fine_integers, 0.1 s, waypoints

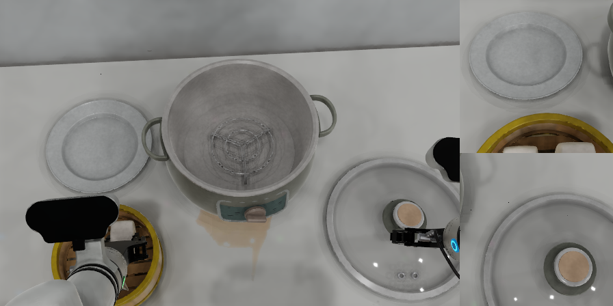R 272 -264 112, 27 -6 -96, -22 -98 0, 62. L 336 175 66, 52 -2 -86, -3 -100 0, 33. Camera 112 37 796, 44 -5 -90, -12 -99 0
27203,-26359,11236,30648,-3363,4268,6169,33621,17491,6555,30149,-448,8396,3291

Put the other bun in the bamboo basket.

27164,-26278,11207,30653,-3361,4246,6196,33633,17480,5385,30143,-427,8389,3166
